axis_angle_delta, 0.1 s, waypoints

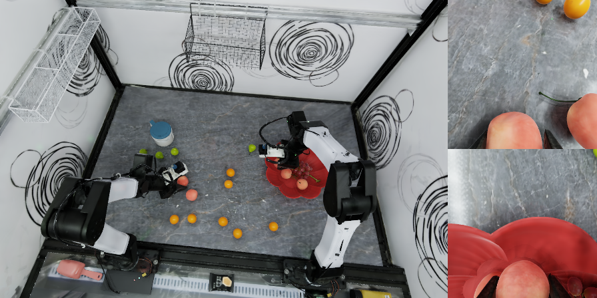R 379 -197 56, -1 20 -98, 100 0 -2, 40. L 273 182 19, 32 -67 -67, -88 -48 5, 46. Camera -38 4 896, 48 3 -88, 9 -100 2

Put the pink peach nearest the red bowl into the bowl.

right position: -0.2 0.0 0.2; rotation: 0.23 0.26 -0.94 0.4; gripper: 5.7
left position: 1.0 0.4 -0.1; rotation: 0.55 -0.68 0.48 2.9; gripper: 2.3
